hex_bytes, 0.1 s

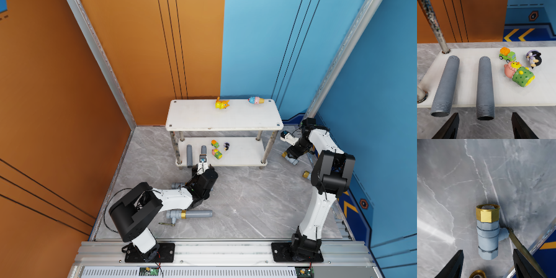R 461 811 583, 0 97 24, 78 -15 61, 59. L -32 767 475, 0 36 93, 100 2 0, 61. Camera 893, -1 76 65, 100 1 0

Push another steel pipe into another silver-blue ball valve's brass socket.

8008008008008008006327FB7FD80C80080080059E
